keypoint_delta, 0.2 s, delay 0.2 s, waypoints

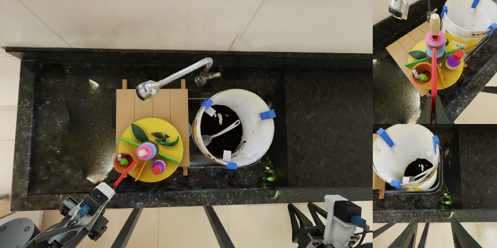R 312 430 -169, 0 82 57, 100 0 1, 50. L -152 448 -121, 44 71 54, 76 1 -64, 7. Camera 692, 6 99 8, 100 -6 0

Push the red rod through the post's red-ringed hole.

R499500500505500501496500501 L502498500497498504507498495
